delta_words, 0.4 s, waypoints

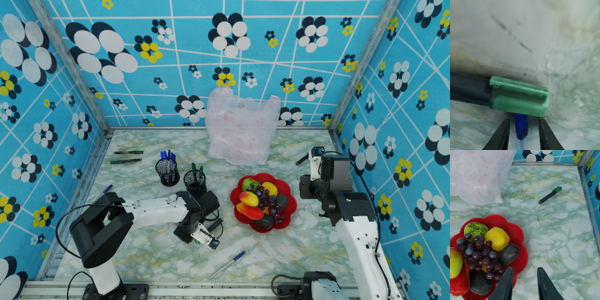R 259 644 398, 0 72 70, 100 0 0, 25. L -135 872 316, -11 99 7, -53 -1 -85, 30. Camera 885, -1 77 63, 100 1 0

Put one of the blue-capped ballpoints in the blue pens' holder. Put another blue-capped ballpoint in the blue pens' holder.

R right 0 tipaway 0 open 1 L left 4 down 10 near 2 tipnear 1 ccw 1 close 19
